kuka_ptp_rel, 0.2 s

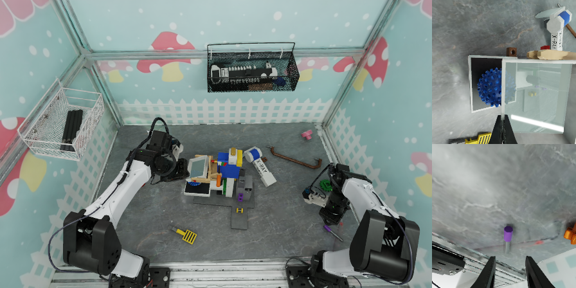R joints -17 81 49 -63 10 -62, 182 -389 70, -13 -15 -98, 71 -71 1, 35. L joints -15 84 71 -52 23 -18, 318 153 177, 28 -47 -83, -9 -88 47, 3. Camera -121 48 892, 63 -1 -77, -1 -100 0

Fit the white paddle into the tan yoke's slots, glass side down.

R: GRIP(35.1)
L: PTP_REL {A1 -3.94, A2 1.69, A3 4.58, A4 -4.65, A5 -8.87, A6 -0.53}
L: GRIP(0.0)
